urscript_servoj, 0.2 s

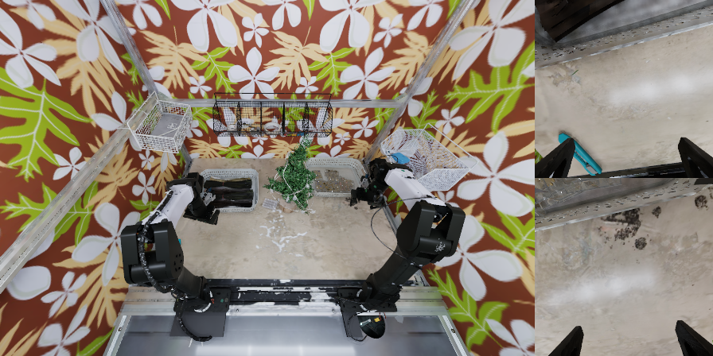R joints -11 107 89 -71 0 0, 349 -369 112, 1 0 -100, -18 -98 0, 85. L joints 7 94 70 -66 0 20, 285 338 98, -1 1 -100, -25 -97 0, 90. Camera -47 67 800, 63 0 -78, 0 -100 0
servoj([-0.1907, 1.8750, 1.5583, -1.2350, 0.0034, -0.0015]) # right
rq_move(16) # right
servoj([0.1257, 1.6464, 1.2167, -1.1435, 0.0001, 0.3434]) # left
rq_move(1) # left

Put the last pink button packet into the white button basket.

servoj([-0.2096, 1.8050, 1.5159, -1.2750, 0.0064, -0.0022]) # right
rq_move(14) # right
